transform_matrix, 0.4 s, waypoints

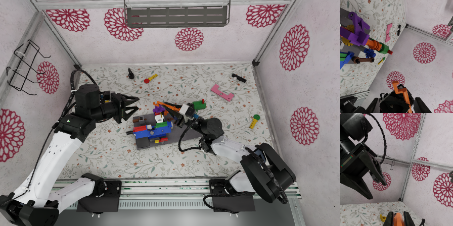R 277 -16 315, 41 85 33, 84 -49 23, 8. L 294 107 302, 48 -75 -45, 50 -19 84, 39. Camera -42 -35 905, 44 1 -90, -1 -100 -2
right matrix: -0.361 0.838 0.409 0.277 -0.183 -0.493 0.850 -0.016 0.915 0.232 0.331 0.315; gripper: 0.008
left matrix: 0.717 0.505 0.481 0.294 0.634 -0.185 -0.751 0.107 -0.290 0.843 -0.453 0.302; gripper: 0.039

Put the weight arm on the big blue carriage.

right matrix: -0.361 0.838 0.409 0.277 -0.183 -0.494 0.850 -0.016 0.915 0.232 0.331 0.315; gripper: 0.000
left matrix: 0.676 0.600 0.428 0.286 0.548 -0.020 -0.836 0.065 -0.493 0.800 -0.342 0.308; gripper: 0.040
